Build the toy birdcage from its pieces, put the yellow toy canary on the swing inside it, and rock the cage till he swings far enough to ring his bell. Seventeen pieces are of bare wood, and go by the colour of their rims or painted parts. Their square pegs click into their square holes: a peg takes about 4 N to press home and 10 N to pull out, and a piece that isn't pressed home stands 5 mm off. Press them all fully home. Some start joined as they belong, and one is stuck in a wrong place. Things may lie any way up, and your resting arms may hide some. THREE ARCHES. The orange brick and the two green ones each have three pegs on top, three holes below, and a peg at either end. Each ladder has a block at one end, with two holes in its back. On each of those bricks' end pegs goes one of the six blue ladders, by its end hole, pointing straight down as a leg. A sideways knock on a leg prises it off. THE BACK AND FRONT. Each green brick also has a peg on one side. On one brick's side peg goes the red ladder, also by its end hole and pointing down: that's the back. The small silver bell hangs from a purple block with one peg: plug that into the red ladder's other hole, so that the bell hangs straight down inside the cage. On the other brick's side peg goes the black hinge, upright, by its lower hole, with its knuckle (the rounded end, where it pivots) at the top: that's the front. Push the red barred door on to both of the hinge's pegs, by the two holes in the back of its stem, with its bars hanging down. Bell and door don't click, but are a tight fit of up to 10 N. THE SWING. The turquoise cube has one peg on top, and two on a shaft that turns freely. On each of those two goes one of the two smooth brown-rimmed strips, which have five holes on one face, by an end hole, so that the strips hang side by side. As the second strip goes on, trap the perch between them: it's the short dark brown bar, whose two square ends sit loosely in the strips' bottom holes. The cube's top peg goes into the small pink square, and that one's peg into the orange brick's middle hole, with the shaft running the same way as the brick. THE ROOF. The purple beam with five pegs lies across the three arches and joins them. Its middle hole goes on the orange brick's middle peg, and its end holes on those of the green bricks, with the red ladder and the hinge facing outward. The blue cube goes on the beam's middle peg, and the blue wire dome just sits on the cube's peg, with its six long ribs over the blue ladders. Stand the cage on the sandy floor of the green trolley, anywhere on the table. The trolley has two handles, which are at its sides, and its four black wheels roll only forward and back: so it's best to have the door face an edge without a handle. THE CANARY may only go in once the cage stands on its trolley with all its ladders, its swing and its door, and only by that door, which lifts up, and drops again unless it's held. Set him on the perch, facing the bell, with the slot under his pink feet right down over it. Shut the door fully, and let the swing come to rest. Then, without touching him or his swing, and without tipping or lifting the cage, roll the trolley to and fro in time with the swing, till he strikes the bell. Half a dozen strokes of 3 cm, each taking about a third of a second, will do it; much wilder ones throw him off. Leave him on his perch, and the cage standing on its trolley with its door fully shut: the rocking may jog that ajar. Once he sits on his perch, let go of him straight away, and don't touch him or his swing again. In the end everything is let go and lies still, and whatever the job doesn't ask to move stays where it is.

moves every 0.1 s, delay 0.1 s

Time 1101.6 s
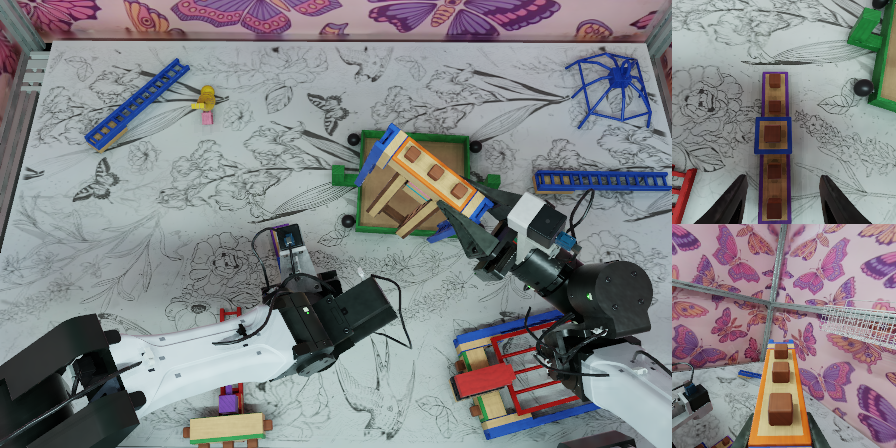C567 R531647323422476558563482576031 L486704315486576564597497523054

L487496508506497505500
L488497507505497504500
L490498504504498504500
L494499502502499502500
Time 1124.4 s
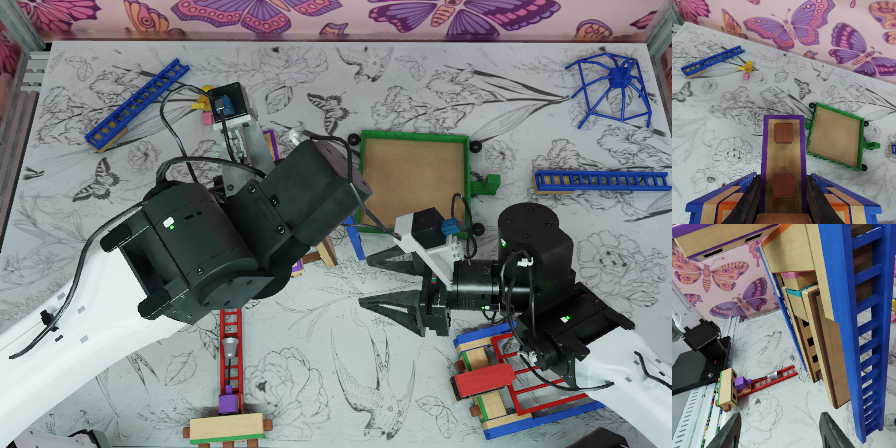C567 R507666301406531513521526594054 L481638324496567574597484520031

R535567458490502445500
R544562457493498444500 L498500499
R551552461497493445500
R554545464498489445500
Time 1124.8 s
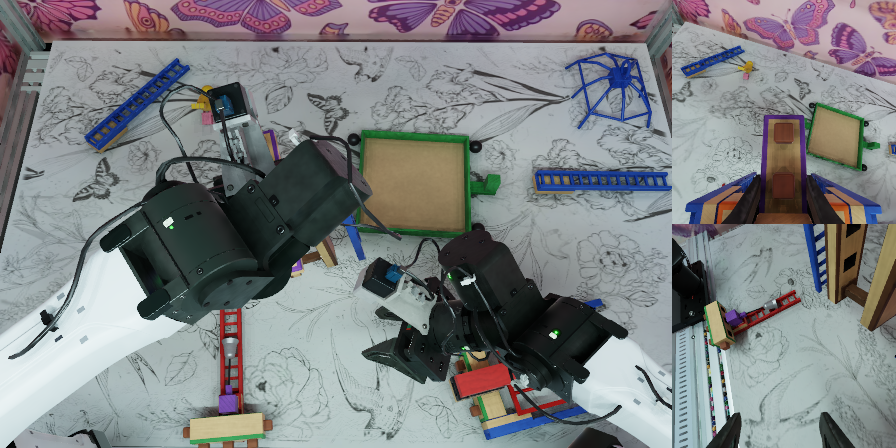C567 R511682289431572508533522592054 L481638324496567574597484520031

R557537470500485446500
R557529474501482448500
R557520480503479450500 L500502500
R556512484503477451500
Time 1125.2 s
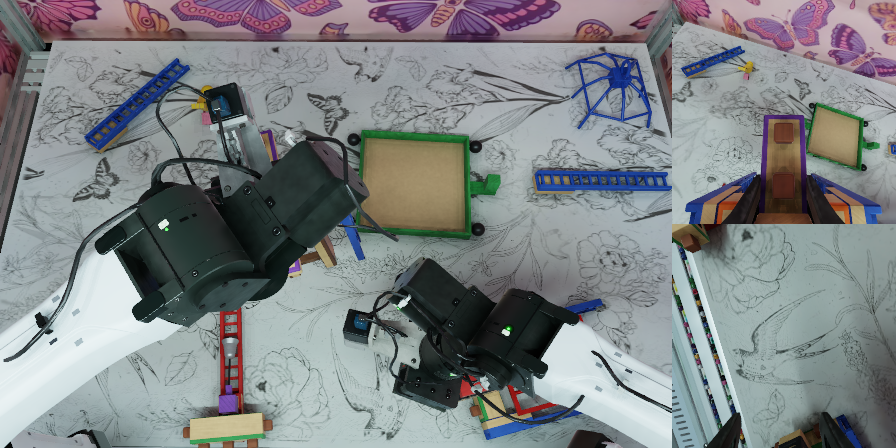C567 R522692281473596500526507596054 L481638323496567574597484520031

R554502488504475452500
R552495492503473452500
R550487496503471453500
R548482499503471454500
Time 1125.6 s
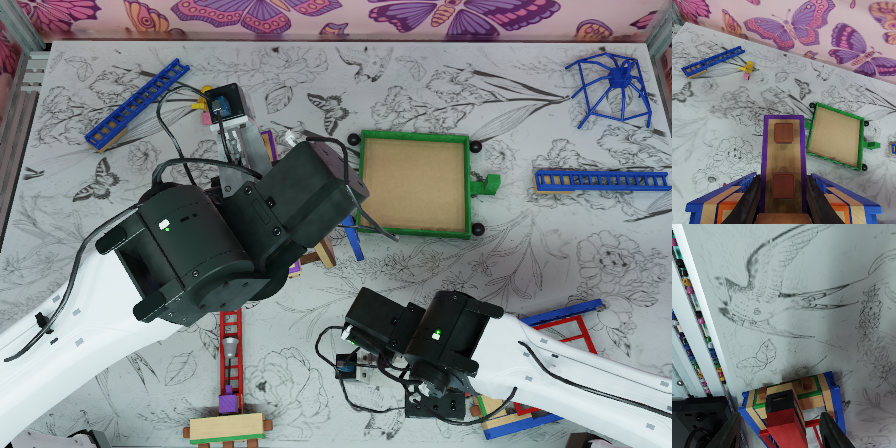C567 R531694278514599503503497600054 L481638323496567574597484520031

R546491501502477463500
R545501502501483472500
R538503501499490481500
R530501498498493485500
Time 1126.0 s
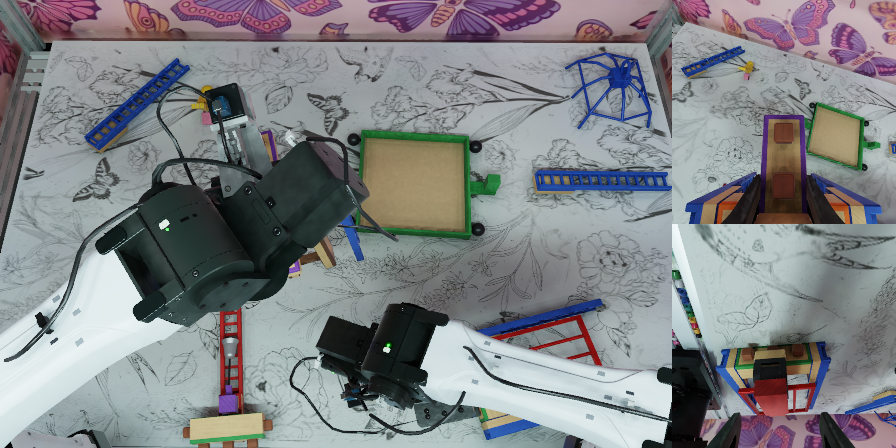C567 R538694279540591512481495598054 L481638323496567574597484520031

R521497498498496490500
R518497496498497491500
R518497496497497491500
R518497495497497491500
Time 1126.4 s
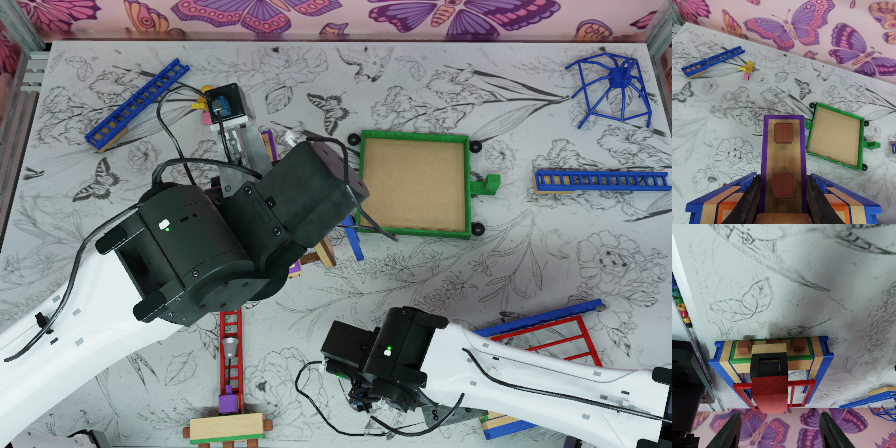C567 R540694280543589514478495597054 L481638323496567574597484520031

R517497495497498492500
R514497496498499494500
R508498497498500496500
R504498499
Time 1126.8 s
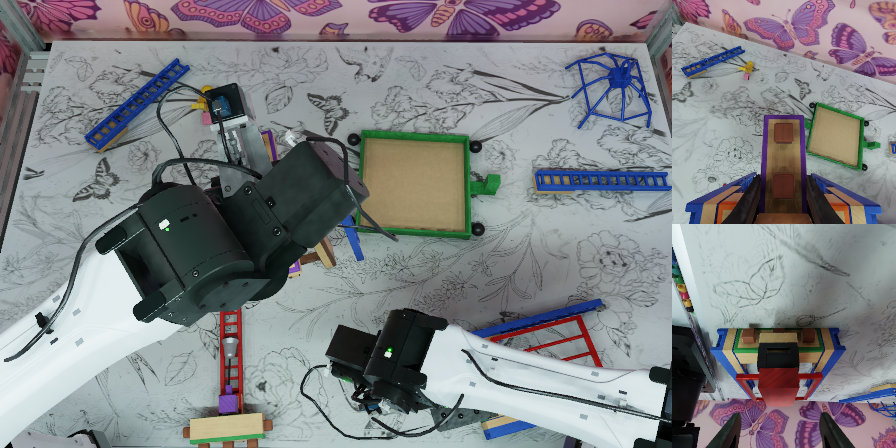C567 R544694279548587513476499597054 L481638323496567574597484520031

hold
hold
hold
hold
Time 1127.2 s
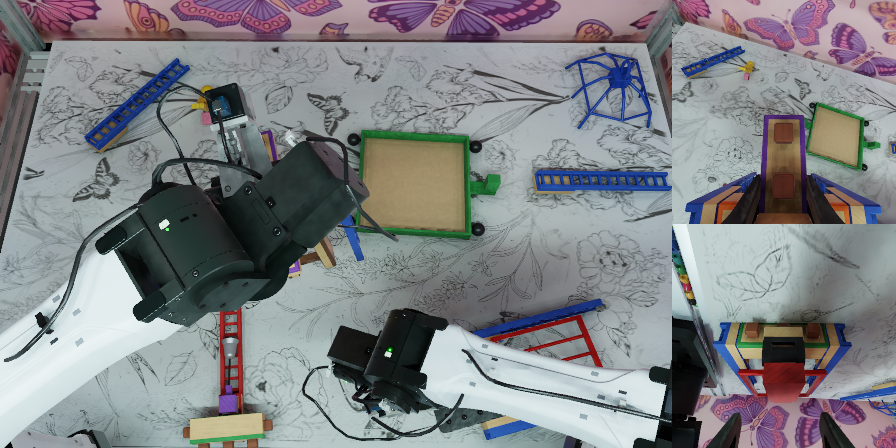C567 R545694278550586512476500597054 L481638323496567574597484520031

hold
R500505501
R502510502501500502500
R505515503
R505517504
R503516505502500503500
R502516506502499504500
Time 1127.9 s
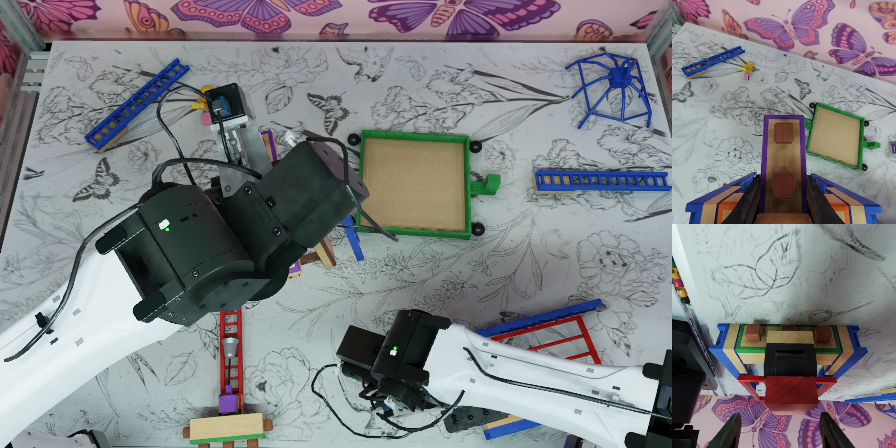C567 R548698278551585511477502597054 L481638323496567574597484520031

R502516506502499504500
R502516506502499504500
R499511506503499504500
R498510506503499504500
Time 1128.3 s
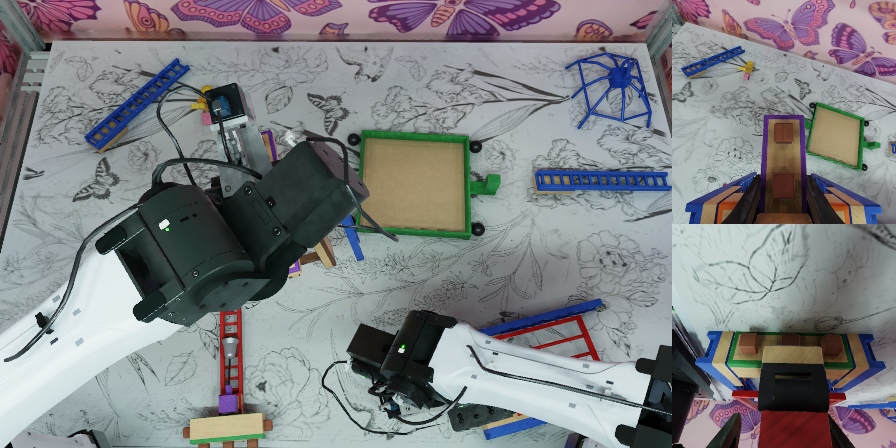C567 R551702279552585510477502597054 L481638323496567574597484520031

R498510506503499504500
R500511505502499503500
R499508504502499503500
R498507504502499503500
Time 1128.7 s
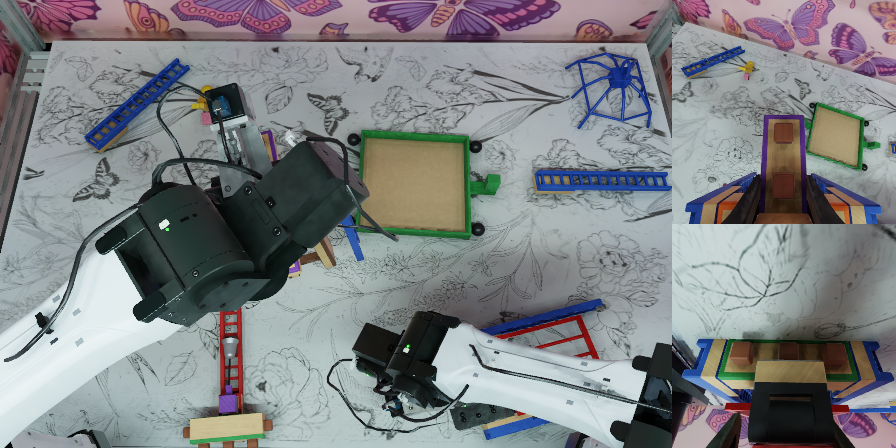C567 R552705279551585511477502597054 L481638323496567574597484520031

R499508504502499503500
R501509504502500503500
R501509504502500503500
R498506504502499503500
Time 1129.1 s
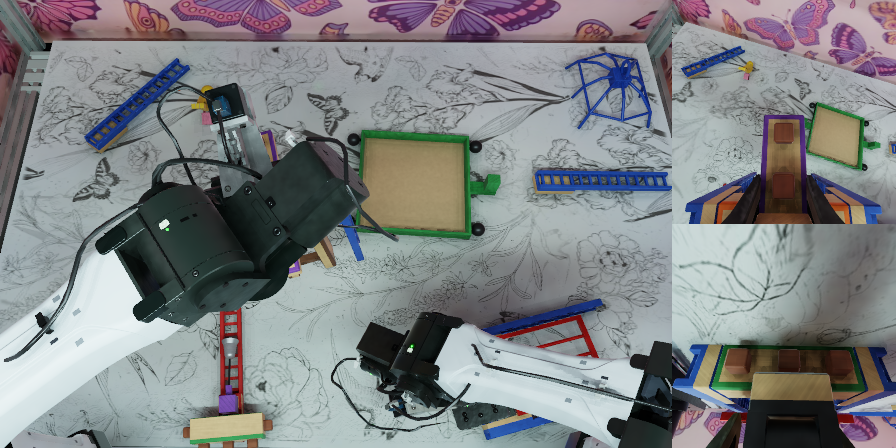C567 R553707279551585511477502597054 L481638323496567574597484520031

R496504504502499503500
R496503504502499503500
R496502503502500502500
R497502503
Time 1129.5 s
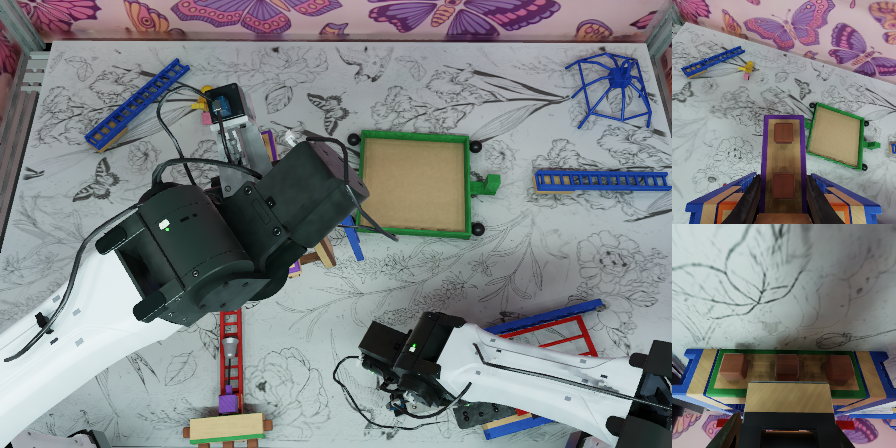C567 R553707280550586511477501597054 L481638323496567574597484520031

R497502502
R498502502
R498501501
hold
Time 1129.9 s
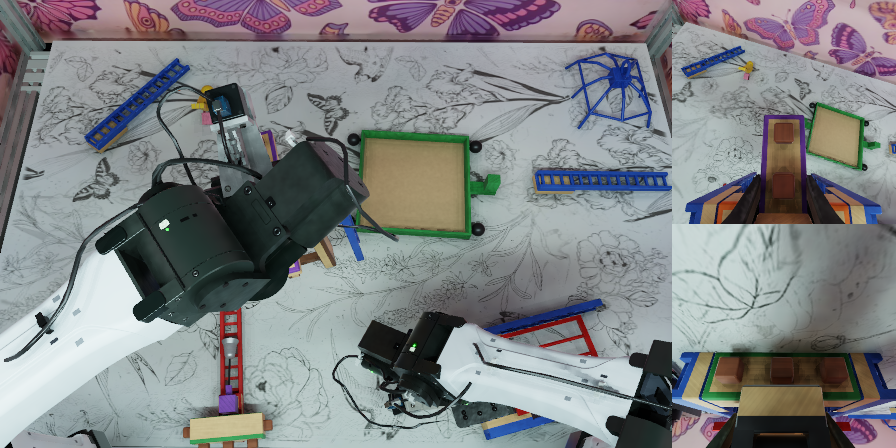C567 R552708280549586512476500597054 L481638323496567574597484520031

hold
hold
R501500500500500500460
R501500500500500500460
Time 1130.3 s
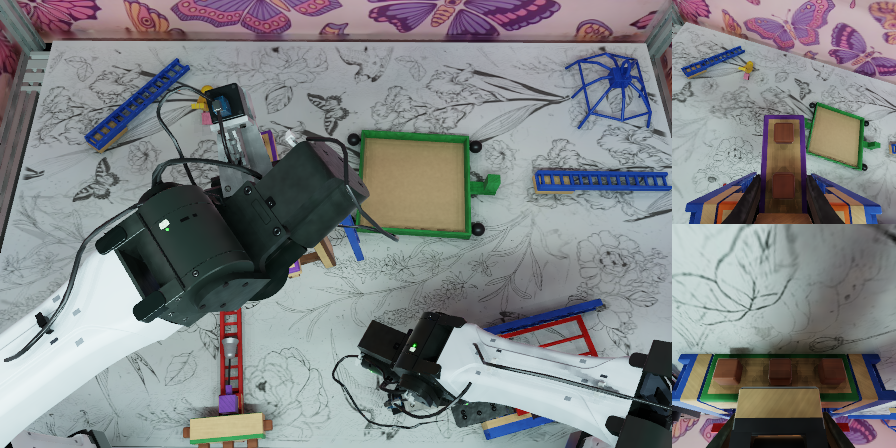C567 R552708281549586512476500597045 L481638323496567574597484520031

R500500500500500500464
R500500500500500500470
R500500500500500500470
R500500500500500500470
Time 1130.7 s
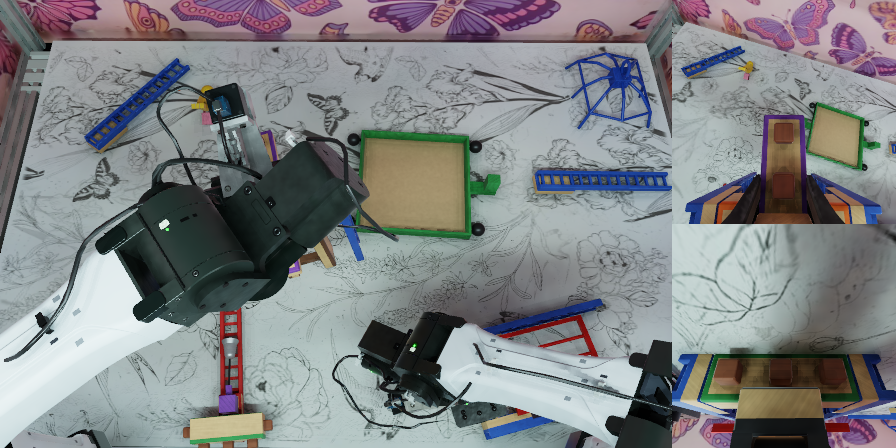C567 R552708281549586512476500597031 L481638323496567574597484520031

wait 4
R500496500
R500492500
R500488500
R500484500
R500485500
R501487499
R502490498
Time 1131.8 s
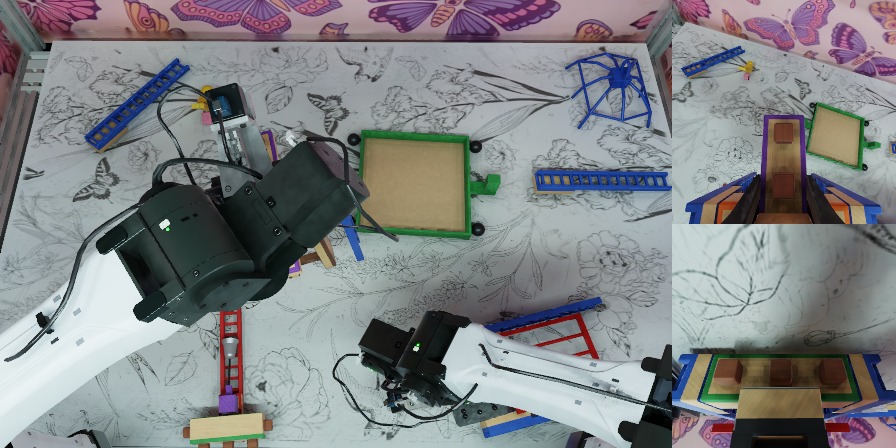C567 R552706281548587513476498597031 L481638323496567574597484520031

R503491498
R502491499
R502491499
R501492499
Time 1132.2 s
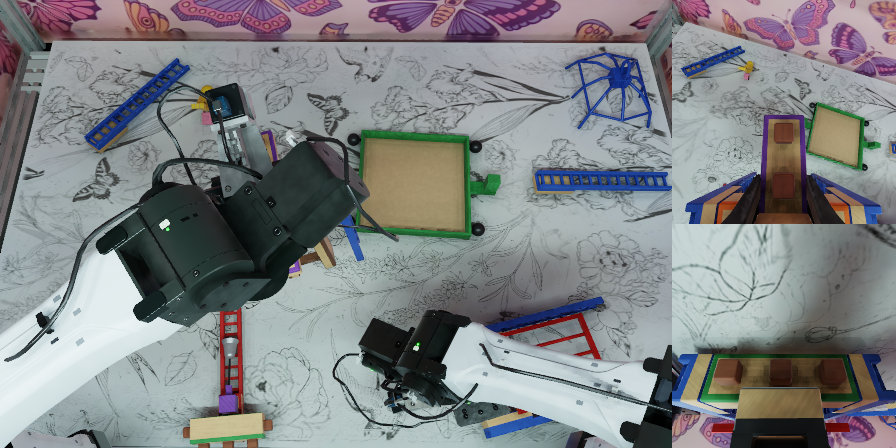C567 R552705281548587513476499597031 L481638323496567574597484520031

R502495499
R502498499
hold
hold
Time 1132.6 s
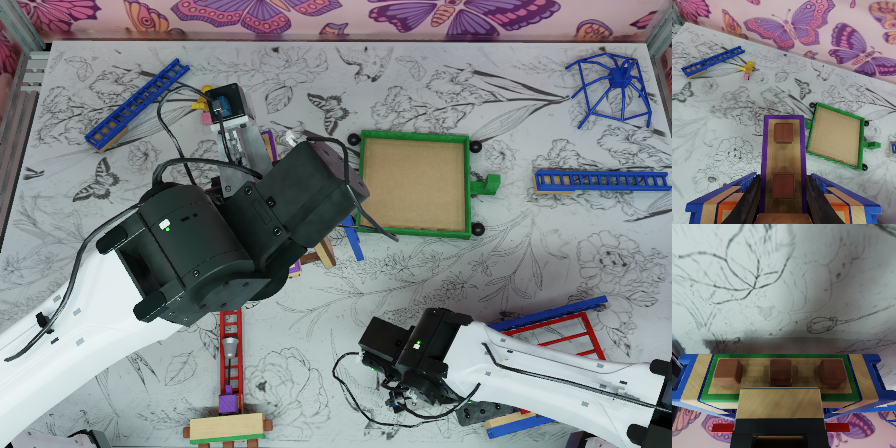C567 R552704281549586512476500597031 L481638323496567574597484520031

hold
hold
R497491502500500502490 L497503503499508501490
R494482504501500504490 L493505505497517501490
R484472513503498511490 L489507507498528503490
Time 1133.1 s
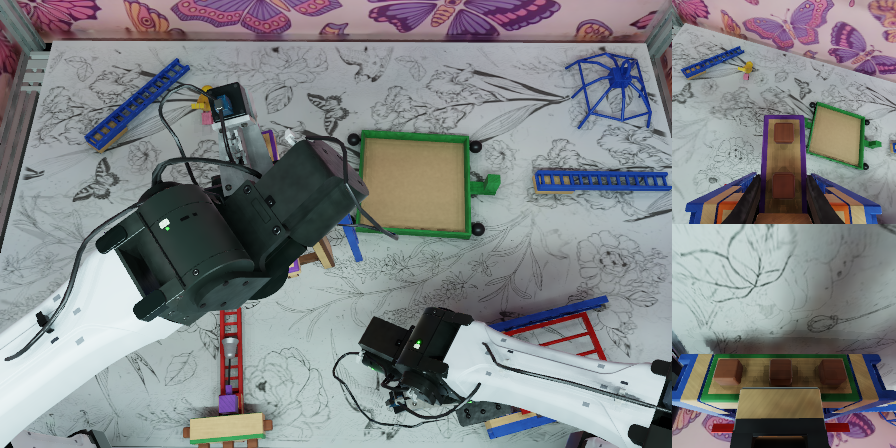C567 R552703281549587512476499597031 L480639324497567574597486517031

R476467520505497516490 L488503507501537502490
R473461525507495520490 L494497506505545502490
R472458527509494522490 L502494507507551501490
R473451529511492523490 L510494508508555502490
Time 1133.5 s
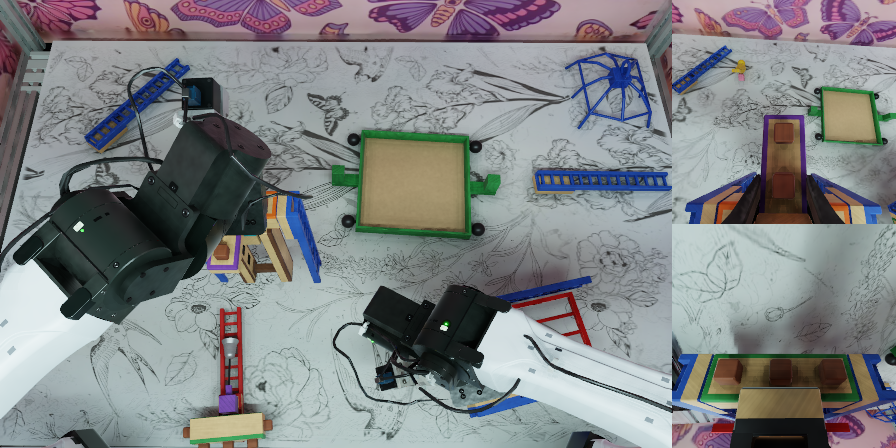C567 R545691287532593519478488597031 L470643327512571569599491492031

R474444531514491524490 L514496507509557502490
R476438531516490525490 L517497504509559502490
R477434531518490525490 L518498501509560501490
R475431530519491527490 L518498500508561500490
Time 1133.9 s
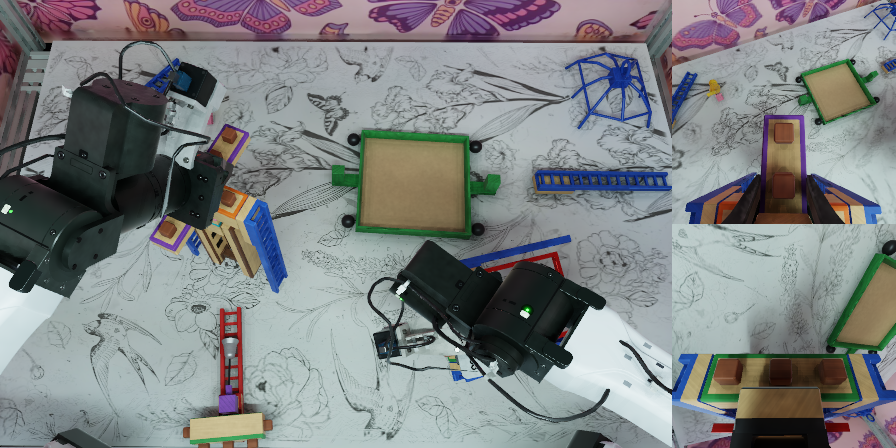C567 R540673295509594533478469593031 L466645331536572559587496451031

R472429531519492529490 L518500499507561500490
R460433535517493535490 L517498497507561499490
R448434539515494540490 L516496493507560498490
R432449544508494544490 L515497489505558497490
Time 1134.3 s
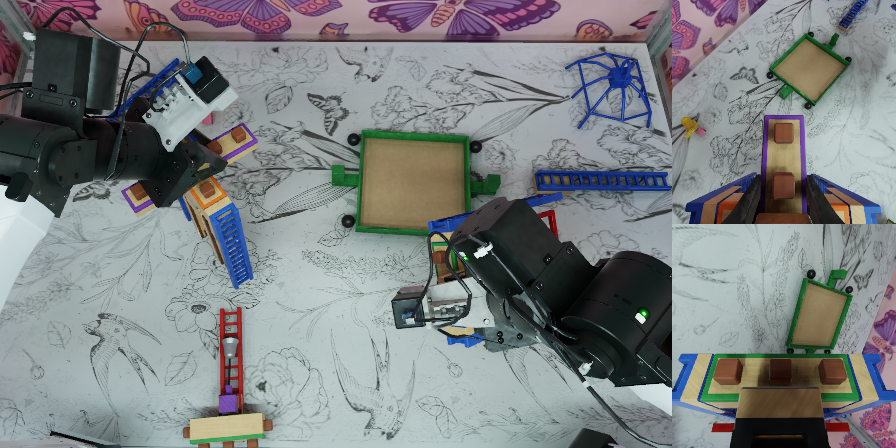C567 R538655301486588545486454587031 L465649337555575536554501416031

R421459548503494546490 L513499486504555496490
R417477548497493544490 L512499481502548493490
R417486546493494543490 L511499478500542491490
R424488541492495541490 L511495476498529489490
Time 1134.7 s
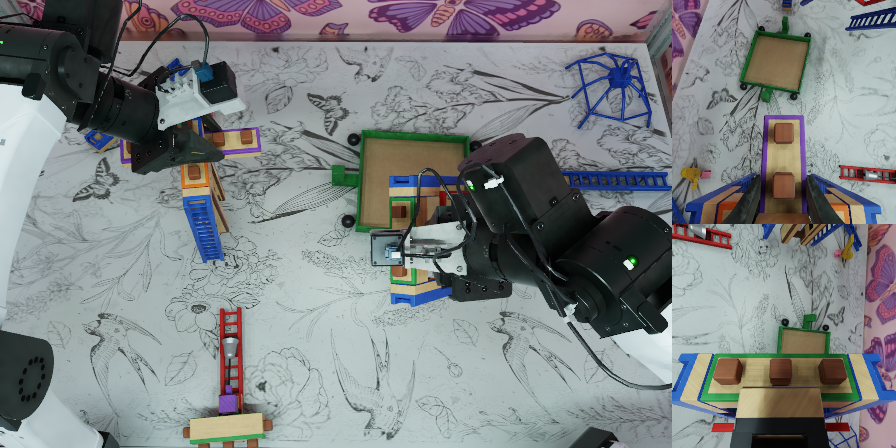C567 R523652311460583539501458591031 L465651340562577511510507401031

R431490537491495539490 L511491477497518489490
R440490533492495536490 L511488478496510488490
R446492530492495534490 L512486482496506488490
R453493526493495530490 L512486486496504488490
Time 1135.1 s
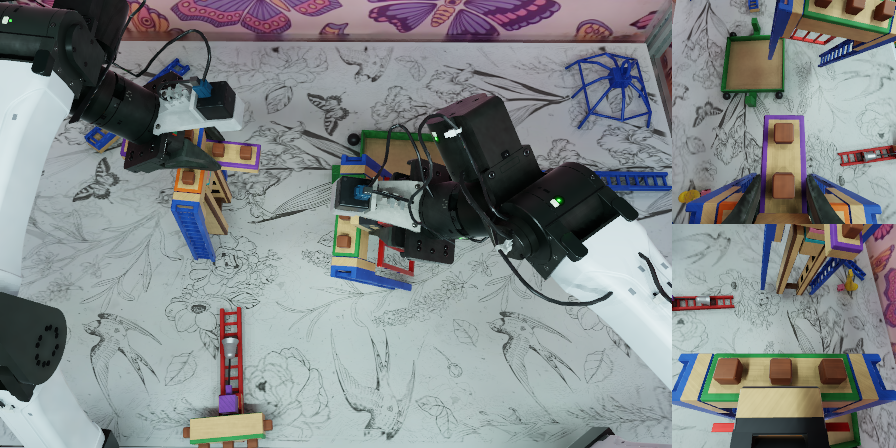C567 R509658320440576526511476596031 L465653338563578501492507401031

R458492524494495528490 L512486488496503488490
R464490521496494526490 L511486489496502489490
R468488519498494524490 L510488492497501490490
R472488516499494522490 L508490495498501492490
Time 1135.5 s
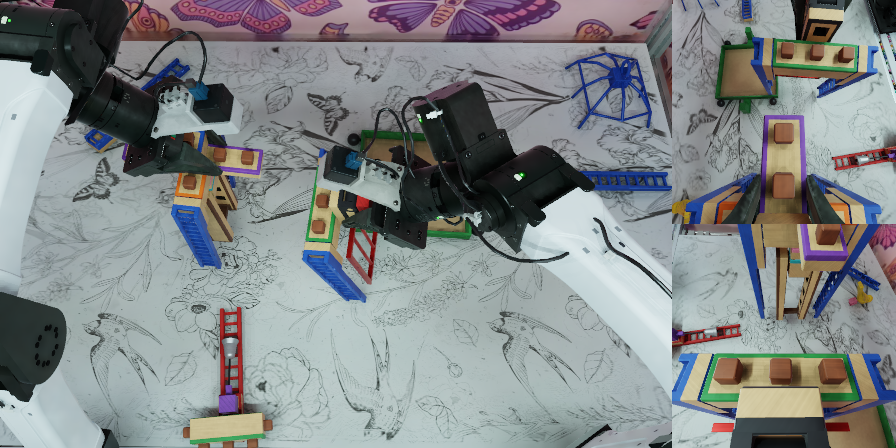C567 R502662324429568516515492599031 L466652335566575497490505401031

R474488515500494520490 L506492497499501494490
R475493513499494519490 L504494498500500496490
R476498511497493518490 L503497500
R479502509499494516490 L501499500
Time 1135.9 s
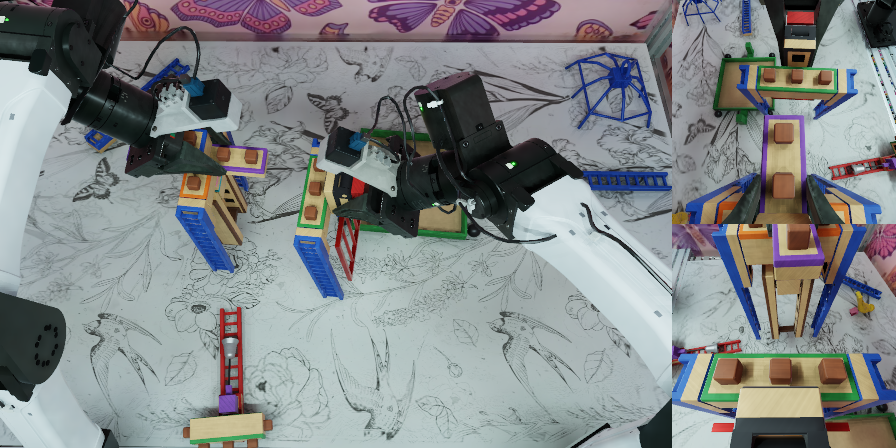C567 R499662328422561513515498599031 L468649334571571495489504401031

R483506506500495514490
R484510504500495511490
R486513502500495509490
R486515499498494507490
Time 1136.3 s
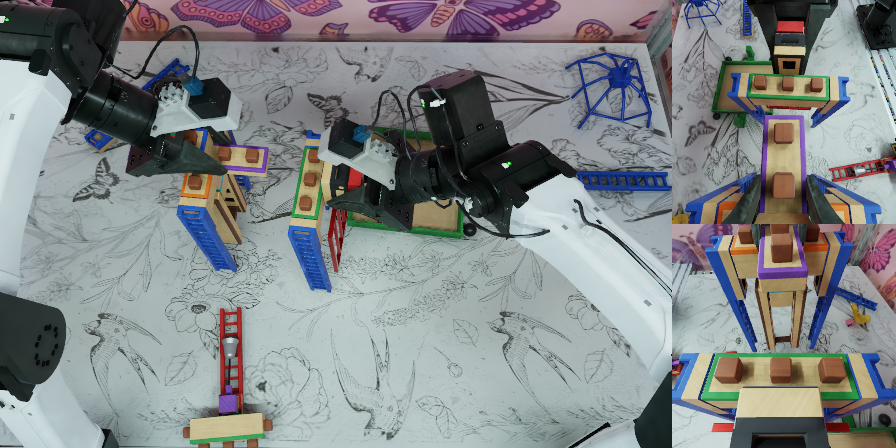C567 R498662331418555514515497599031 L468649335571570496489505401031

R487516497497494507490
R488514496496494506490
R489507495498495507490
R489500498501495507490 L508504495498500501490
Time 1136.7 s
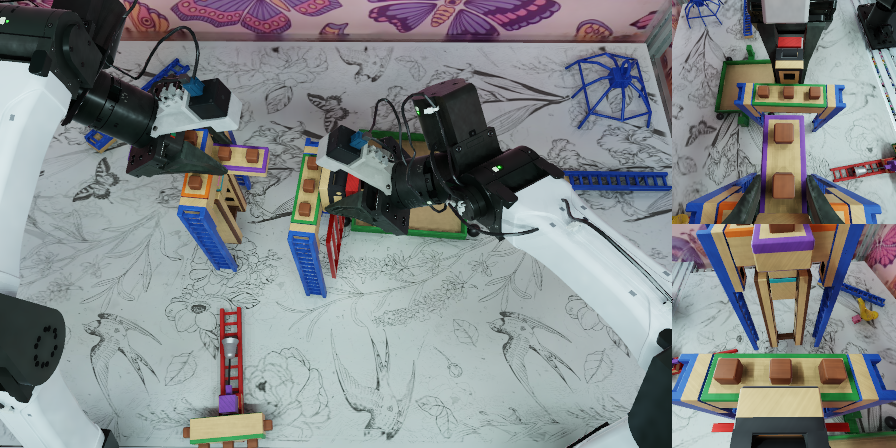C567 R497667331418555512514500599031 L468649335571570496490505401031

R490499498501496507490 L516509491495500501490
R490499498501496506490 L523513491495500501490
R490500499501496506490 L529515493497501501490
R491499499501496506490 L526512498
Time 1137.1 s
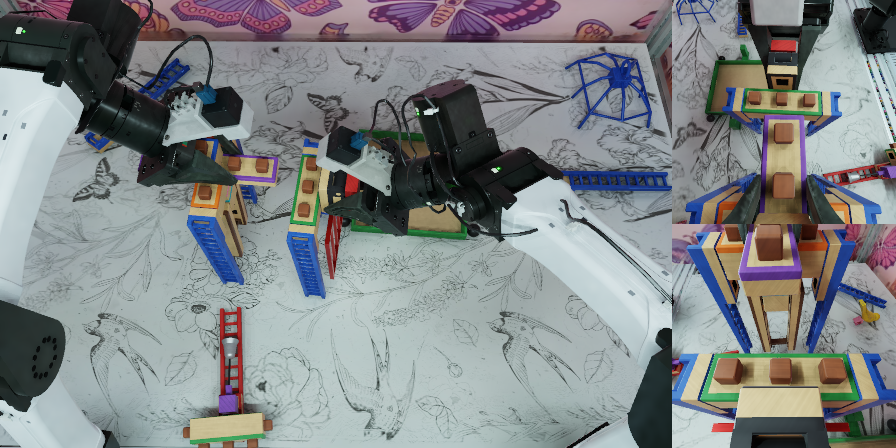C567 R497667330417554511514501599031 L472652332571570493490500401031

R492499500501497505490 L520509503
R493499500501498504490 L511505505
R495499501 L505503505
R497498501 L502502503
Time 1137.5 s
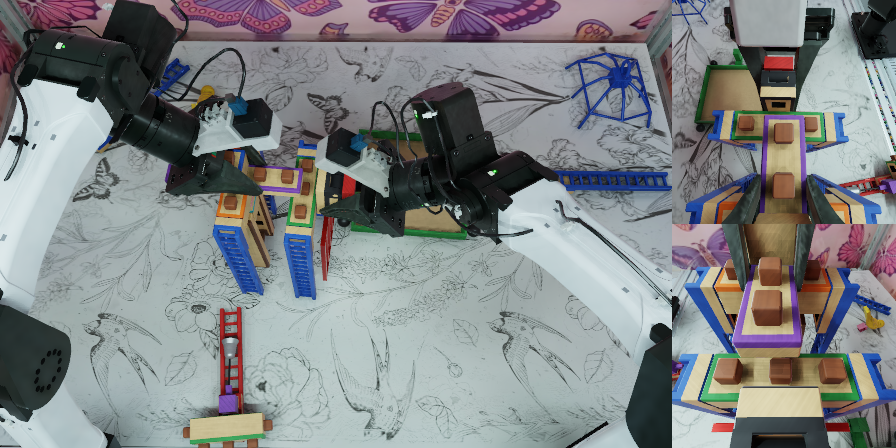C567 R495667330414551509511501599031 L478655331571570492490499401031

R499498502 L501501502
R500498502 L501502501
R500498502 L501502501
R500498502 L501502501
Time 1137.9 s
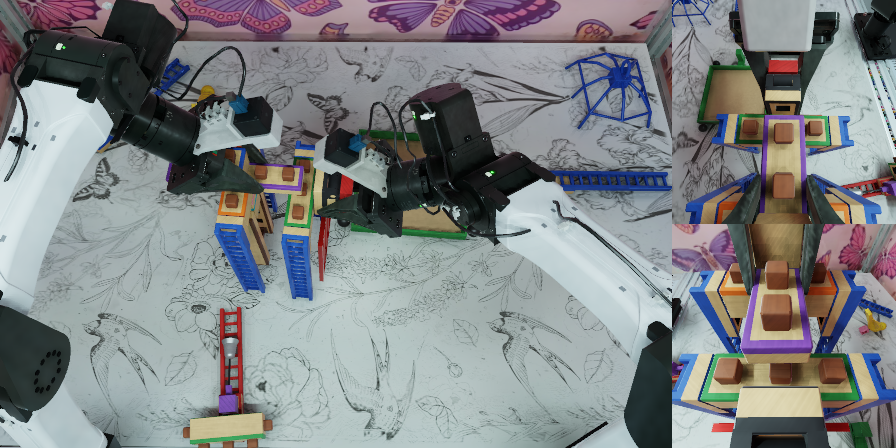C567 R495667330414550509511501599031 L478654331571570492490499400031

R500498502
R500498502
R500498501
R500498501
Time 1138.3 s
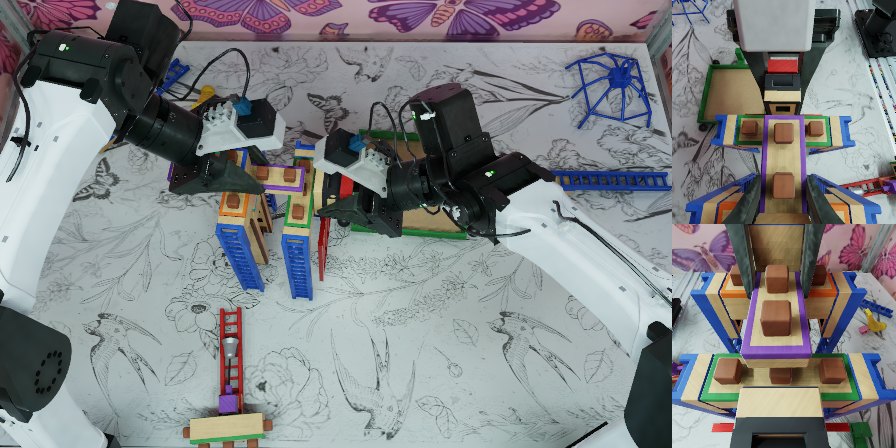C567 R495667330414550509511501599031 L478655331571571493490500401031

R500498502
R500499502
R500499502
R500498502 L503501500
R500499502 L506502500499500500490
R500499502 L508504500
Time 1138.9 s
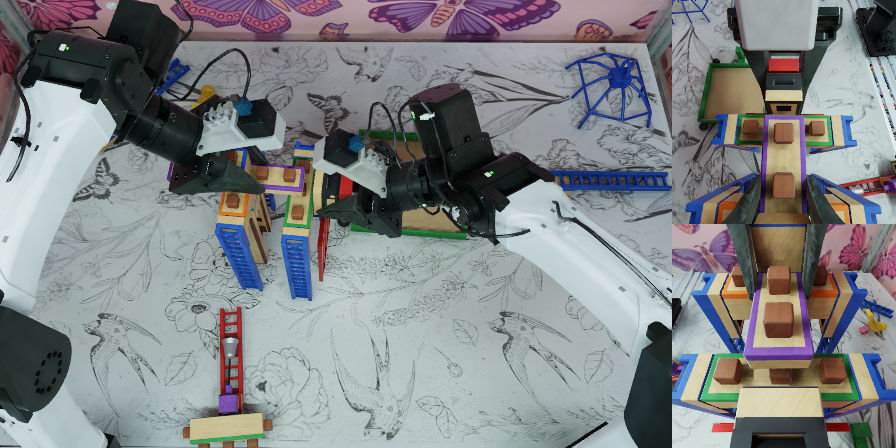C567 R495667330414550509511501599031 L478655331570571493490500401031

R500499502 L508505500498501500490
R501499502 L507506501
R501499502 L504506502
R501499502 L502506503
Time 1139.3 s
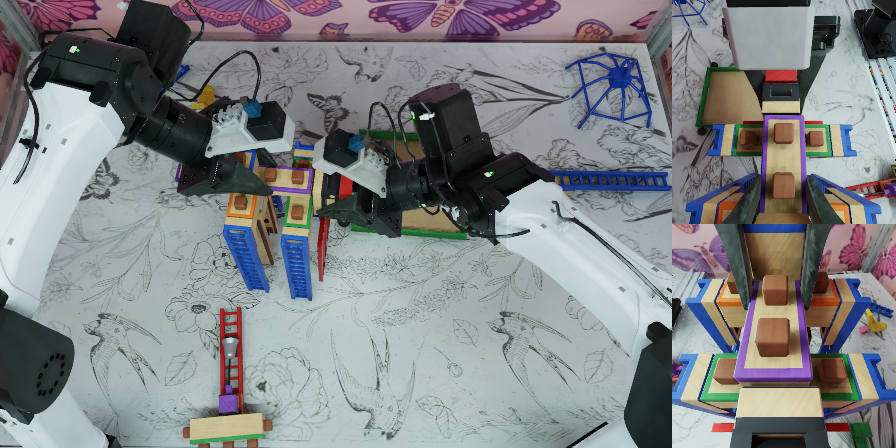C567 R495667330414550509511501599031 L481655331570571492489500401031

L501506503
R501499501 L501506503
R500499501 L501506503
L501506503
L501506503
L501506503
L501505502
L501504502
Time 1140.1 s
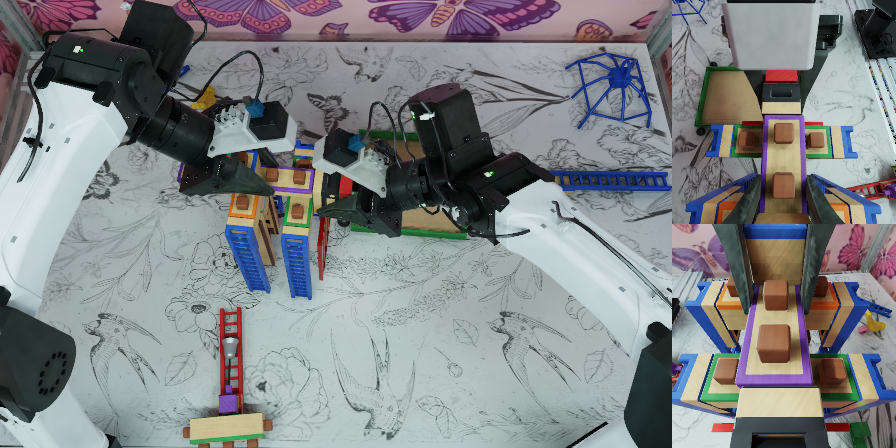C567 R495667330414550509511501599031 L481656331570571492489499401031

L500501501
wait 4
L500500501
L499501502501500499490
L499501502
L499501502
L499501502
L499501502
hold
hold
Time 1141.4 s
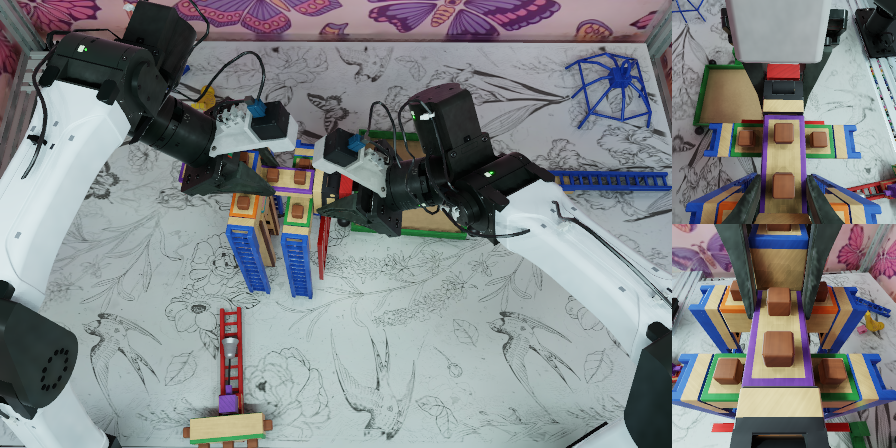C567 R495667330414550510511501599031 L481657331570571491489499401031

hold
hold
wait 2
L500501499
L500502499
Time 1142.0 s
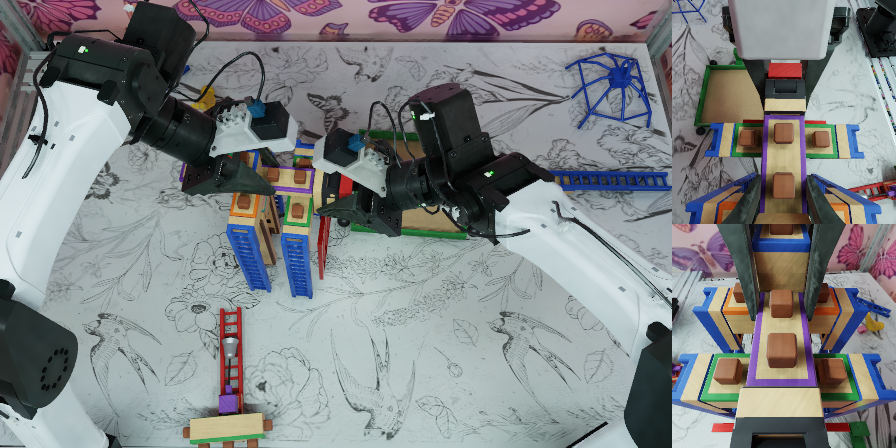C567 R495667330414550510511501599031 L481657332570571492489499401031

hold
hold
hold
L499498500
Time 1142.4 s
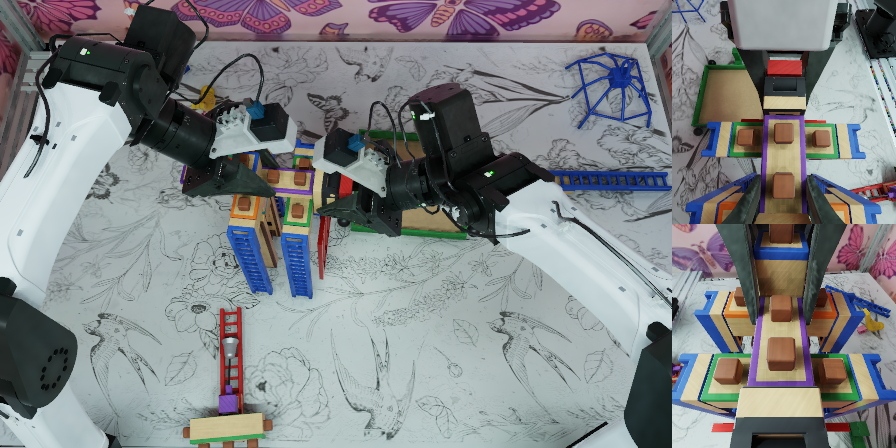C567 R495667330414550510511501599031 L481658332571570491489498401031

L499498500
L499498500
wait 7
L499503500
L498507500500500502490
L493517500499499506490
L488525500497498511490
L484531500496498515490
L480536499495498518490
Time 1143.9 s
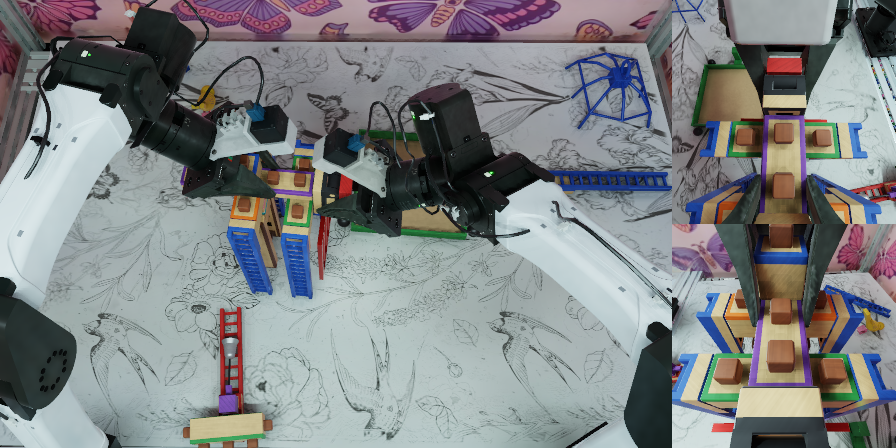C567 R495667330414550509511501599031 L481659332571570491489499401031

L481534499495498517490
L482533499495498516490
L483531499495497515490
L483531499494497515490
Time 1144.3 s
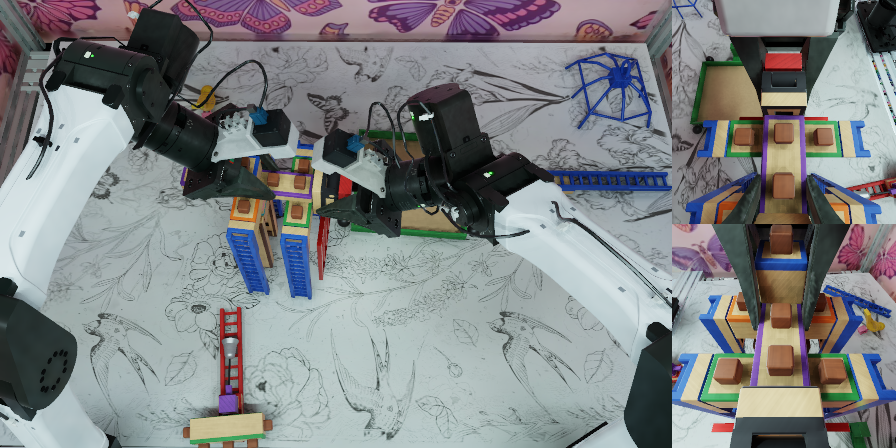C567 R495667330414550509511501599031 L481660331569572491488499401031

L488523499495498510490
L493515500497498505490
L499506500498499501490
L503498500499500497490
L502499500
L502499500
L502499500
L502499500
L502499500
L502499500
L502499500
L502499500
L502499500
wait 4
R500499500500499500525
R500499500500499500525
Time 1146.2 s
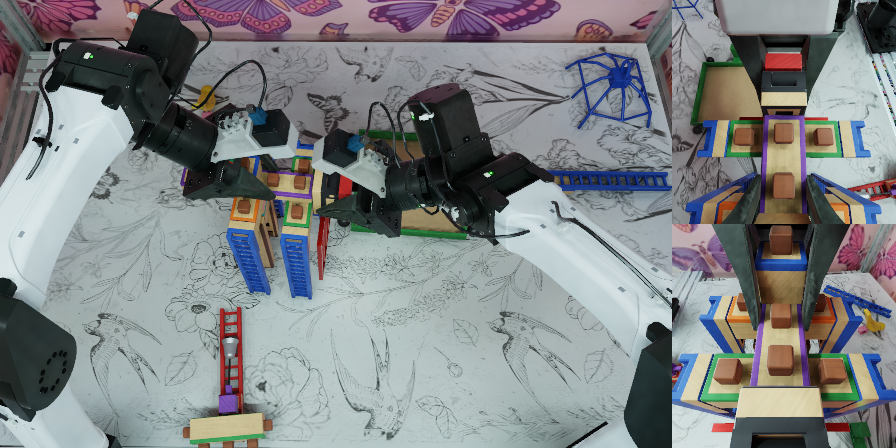C567 R495667330414550509511501599032 L481660331570571491488499401031

R500499500500500500522
R502503502
R502505503500502497500
R503506503500502497500
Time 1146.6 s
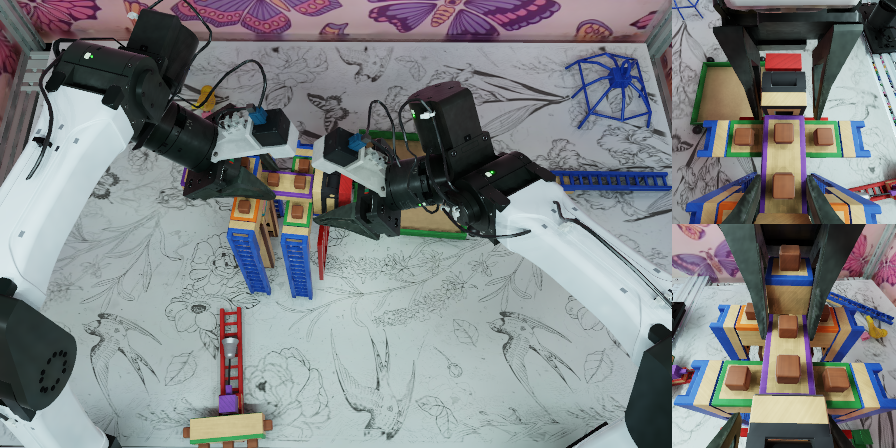C567 R494665329413548507509501600054 L481660332570571491488499401031

R502506503500502497500
R502506503500502497500
R502506502499501497500
R502505501
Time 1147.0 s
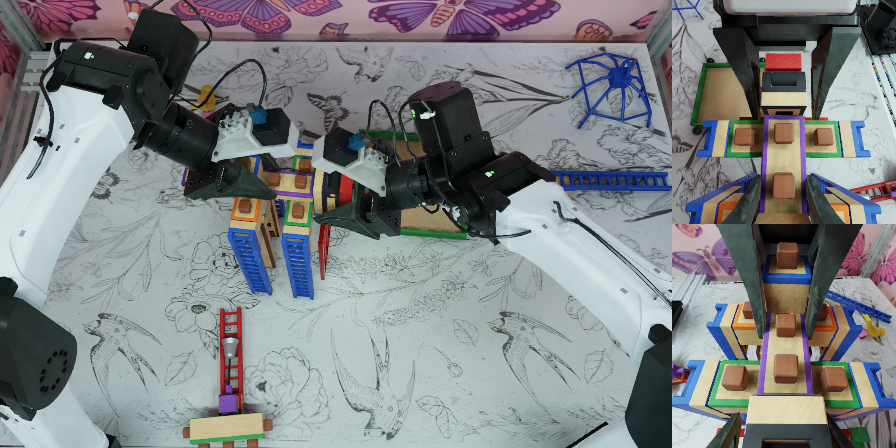C567 R494666330413549509510500600054 L481660332570571491488499401031

R501504500
R500505500
R500504500
R500504500
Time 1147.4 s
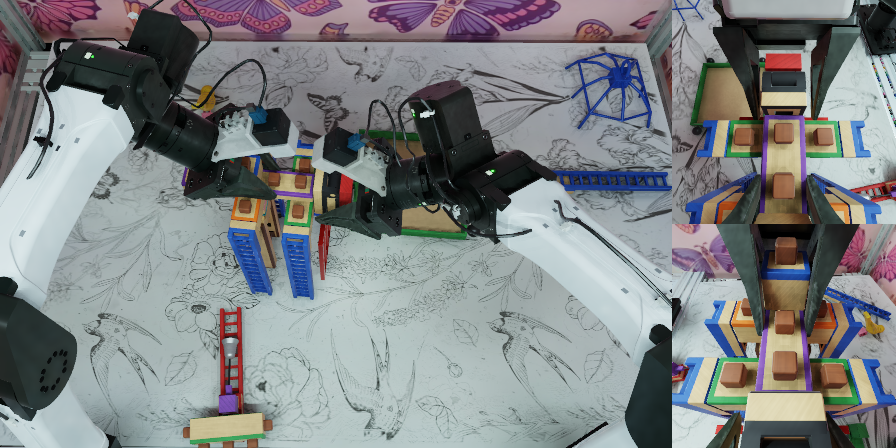C567 R495666330414550509510500599054 L481660332570571491488499401031

R499503500
R499503500
R499503500
hold
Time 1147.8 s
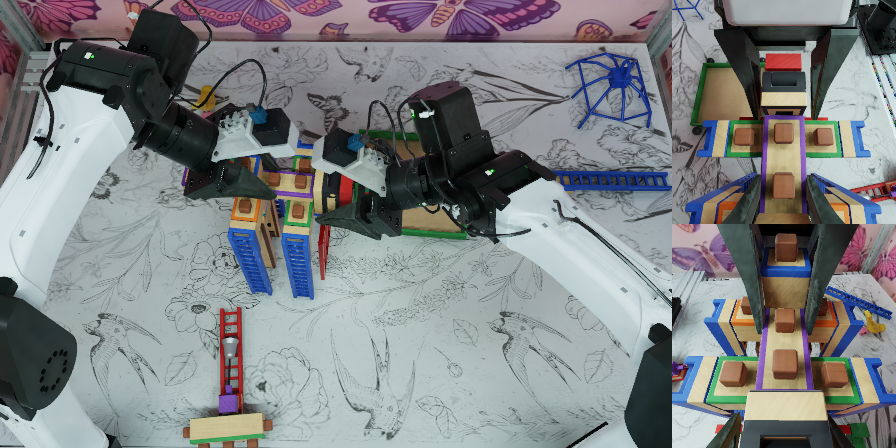C567 R495666330414551509510501599054 L481660332570571491488499401031

hold
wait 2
L500500500500500499531
L500500500500500499531
L500500500500500500526
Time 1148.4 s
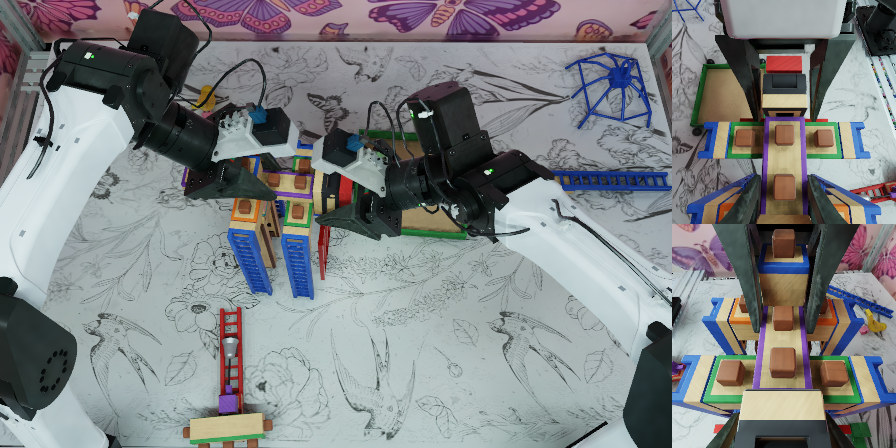C567 R495667330414551508510501599054 L482659331572569491488499401047

L496505500500499504500
L494507501501499505500
L494507501501499505500
L494507501501499505500
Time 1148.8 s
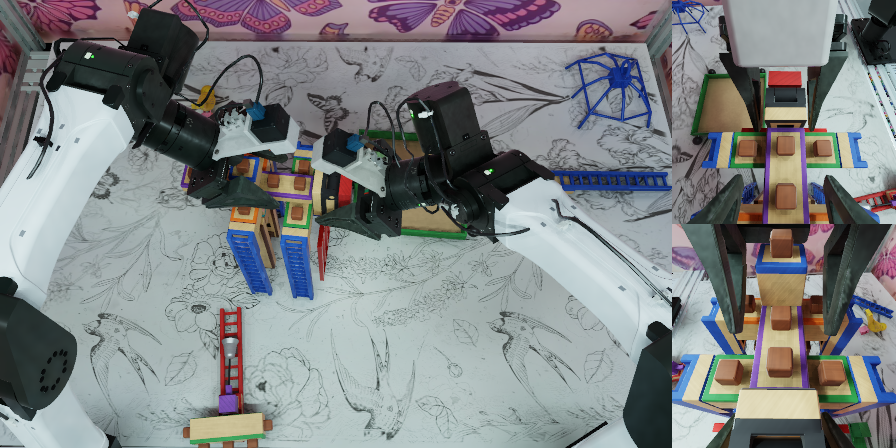C567 R495667330414551508510501599054 L483658331574567490487499401060

L495506500500499505500
L496505500500499504500
L497503499
L498502499
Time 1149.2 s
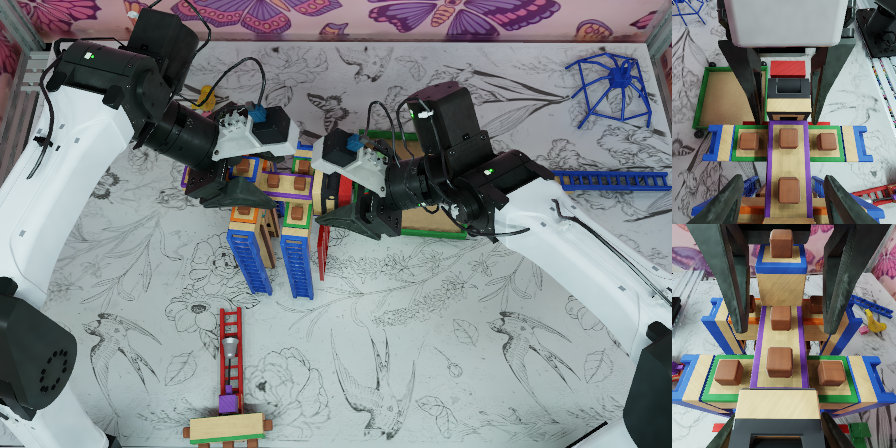C567 R495667330414551508510501599054 L482659332571570491488500401060

L500500498
hold
L500499498
L500498499
L500498499
L501498499
L501498500
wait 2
R504498500 L502495500500500497500
R507496500 L503491500500500494500
R512493498 L505485499499501491500
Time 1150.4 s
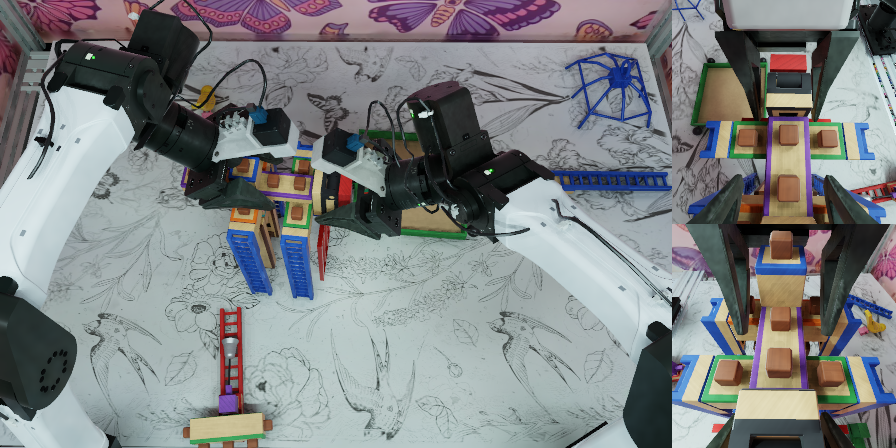C567 R495667330414550509510501599054 L481660332570570491489499401060

R516490497 L507480499499501487500
R519486496 L508474500499500484500
R520481494 L509468500499500481500
R520476493502498501500 L510465500499501480500
